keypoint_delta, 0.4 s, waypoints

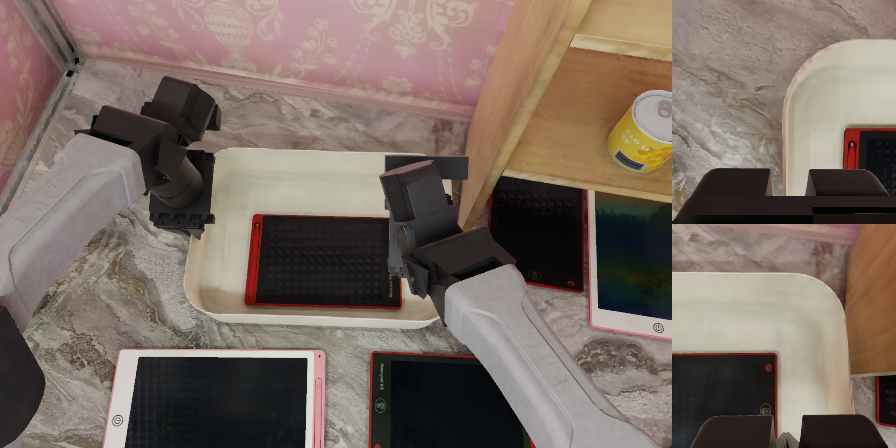R 107 700 280, 4 82 58, 100 -3 -2, 0. L -192 711 318, 0 97 24, 100 0 -4, 3. Camera 775, 0 91 42, 100 -1 0

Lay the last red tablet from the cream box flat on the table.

R497548519514504496514502495 L500500500496500500505500500
